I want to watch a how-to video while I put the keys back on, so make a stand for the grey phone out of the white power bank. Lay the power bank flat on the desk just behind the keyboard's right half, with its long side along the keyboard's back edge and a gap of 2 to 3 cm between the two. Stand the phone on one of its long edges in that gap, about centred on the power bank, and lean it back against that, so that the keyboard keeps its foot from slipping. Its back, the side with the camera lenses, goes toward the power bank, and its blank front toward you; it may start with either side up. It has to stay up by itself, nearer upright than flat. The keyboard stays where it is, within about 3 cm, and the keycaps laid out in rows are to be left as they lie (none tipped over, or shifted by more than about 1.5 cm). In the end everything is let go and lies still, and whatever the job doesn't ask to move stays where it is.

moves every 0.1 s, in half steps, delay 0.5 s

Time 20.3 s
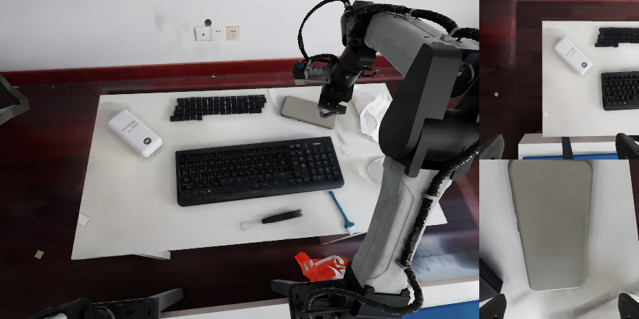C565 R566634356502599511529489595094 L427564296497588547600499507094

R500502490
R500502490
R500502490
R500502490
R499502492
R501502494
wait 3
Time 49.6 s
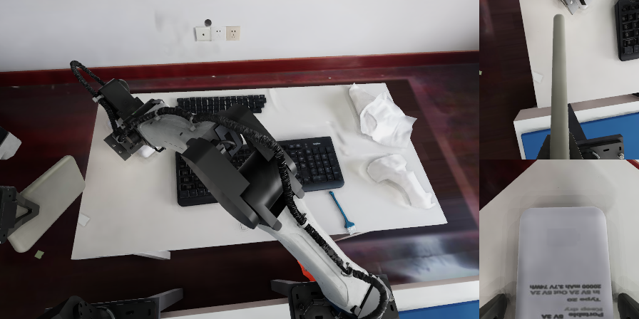C565 R436649335457582538565499576094 L426597271508596527600492496011

R518548487492498489500
R518548487492498489500
R500500500500500500500
hold
hold
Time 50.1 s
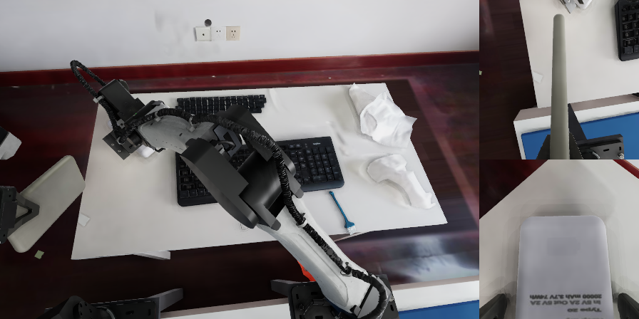C565 R435649336455581539565500576094 L426597271508596527600492496011

hold
R500502500500500500460
R500502500500500500460
R502504500500500500460
R500504498498500500460
R500504498498500500460
R500502498498500500460
R500480498
R500458498
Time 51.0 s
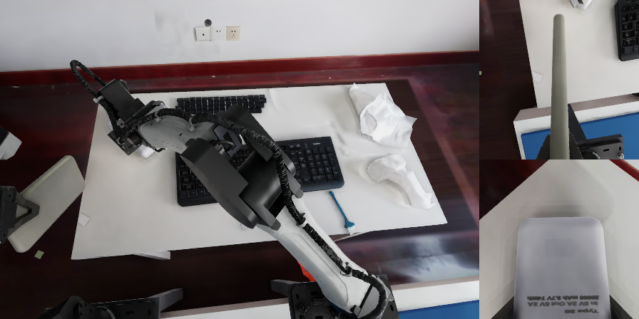C565 R435649336455580540566499575065 L426597271509596528600492496011

R504418499
R508378499498498500490
R534366501500492500490
R556356506502486502490
R541360510507484509490
R539352526512482514490
R512360530515486518490
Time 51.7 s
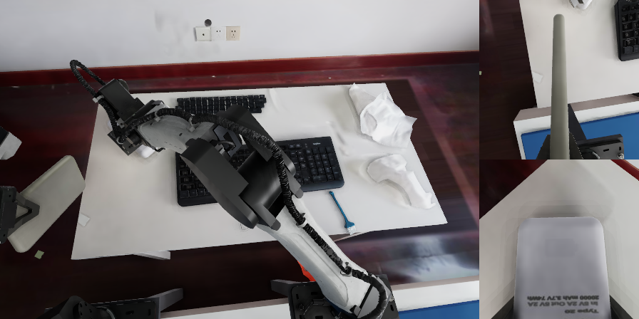C565 R435648336457581539566499575065 L426597271509596528600492496011

R527372522515480518490
R542380518515474520490
R560386521515470520490
R533380533519476523490
R528374543524474528490
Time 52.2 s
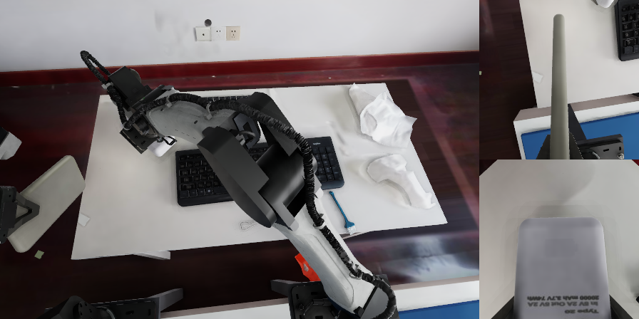C565 R447643334463587531563499577065 L426597271509596528600492496011

R527374536524470528490
R543378527522466528490
R520382525522470526490
R530386531522472526490
R534390529522468526490
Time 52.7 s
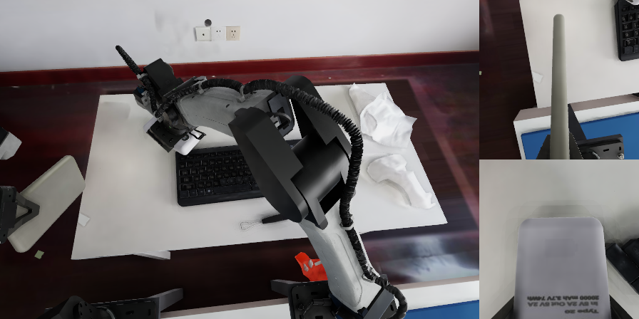C565 R463644335463590525557501582065 L426597271509596528600492496011

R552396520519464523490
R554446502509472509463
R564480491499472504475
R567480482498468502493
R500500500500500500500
